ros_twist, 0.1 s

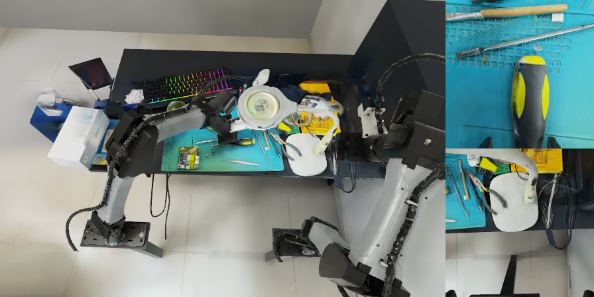R 190 -358 299, 46 -1 -89, -2 -100 0, 93. L 358 -74 40, 11 -50 -86, -99 -16 -3, 42. Camera -118 -35 849, 47 1 -88, 4 -100 1

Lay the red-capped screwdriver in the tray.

right_twist: {linear: {x: 0.000, y: 0.000, z: 0.000}, angular: {x: 0.00, y: 0.00, z: 0.00}}
right_gripper: {position: 0.093}
left_twist: {linear: {x: 0.011, y: -0.003, z: 0.061}, angular: {x: -0.07, y: -0.06, z: 0.00}}
left_gripper: {position: 0.042}
